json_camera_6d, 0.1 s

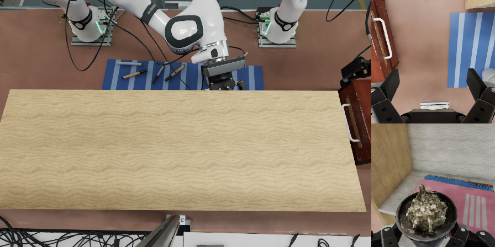R 138 -28 720, 24 95 19, -97 26 -6, 70. L 480 -106 620, 0 36 93, -100 -7 2, 88. Camera 1034, -1 -32 -95
{"right": {"position": [0.138, -0.028, 0.720], "rotation": [0.104, 0.167, -0.980, -0.965, 0.255, -0.059], "gripper": 0.070}, "left": {"position": [0.480, -0.106, 0.620], "rotation": [-0.073, 0.930, -0.361, -0.997, -0.069, 0.025], "gripper": 0.088}}

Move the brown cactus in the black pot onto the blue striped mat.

{"right": {"position": [0.084, -0.102, 0.755], "rotation": [0.052, 0.156, -0.986, -0.993, 0.112, -0.035], "gripper": 0.030}, "left": {"position": [0.480, -0.106, 0.619], "rotation": [-0.073, 0.930, -0.361, -0.997, -0.069, 0.025], "gripper": 0.088}}
